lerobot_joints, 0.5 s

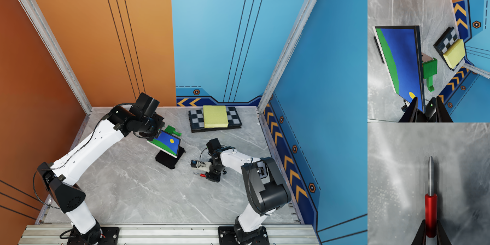R joints 18 95 49 -37 -10 -56, 258 -191 17, 5 20 -98, 97 -26 0, 13. L joints -39 101 109 -62 -3 -94, 353 31 287, 49 -34 -80, 66 -45 60, 24. Camera -126 -66 896, 64 0 -77, 0 -100 0
{"right_j1.pos": 18.3, "right_j2.pos": 94.8, "right_j3.pos": 48.6, "right_j4.pos": -37.4, "right_j5.pos": -10.1, "right_j6.pos": -56.1, "right_grip.pos": 14, "left_j1.pos": -39.1, "left_j2.pos": 101.0, "left_j3.pos": 109.4, "left_j4.pos": -61.9, "left_j5.pos": -3.1, "left_j6.pos": -93.7, "left_grip.pos": 26}

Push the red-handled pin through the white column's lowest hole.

{"right_j1.pos": 18.3, "right_j2.pos": 95.1, "right_j3.pos": 48.1, "right_j4.pos": -36.6, "right_j5.pos": -10.1, "right_j6.pos": -56.1, "right_grip.pos": 31, "left_j1.pos": -39.1, "left_j2.pos": 101.0, "left_j3.pos": 109.4, "left_j4.pos": -61.9, "left_j5.pos": -3.1, "left_j6.pos": -93.7, "left_grip.pos": 26}
